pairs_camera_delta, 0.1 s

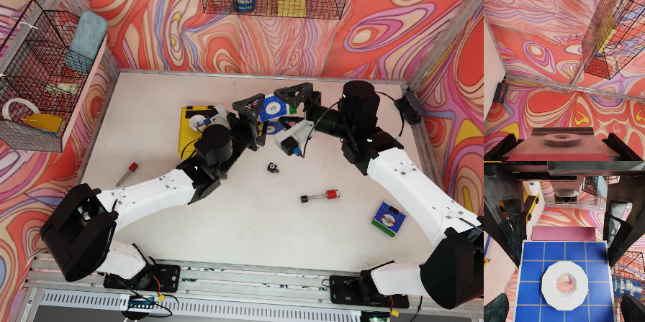R 95 -130 701, -82 -35 45, -21 -56 -81, 91. L 50 -126 711, 58 -73 36, -20 -56 -81, 78. Camera 853, 0 -48 -88

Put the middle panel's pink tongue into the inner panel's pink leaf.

R: position x=-3 y=-10 z=+6 rotation rx=+0.1 ry=+0.8 rz=+1.0 grip=-1 | L: position x=+0 y=+0 z=+0 rotation rx=+0.0 ry=+0.1 rz=+0.0 grip=-42
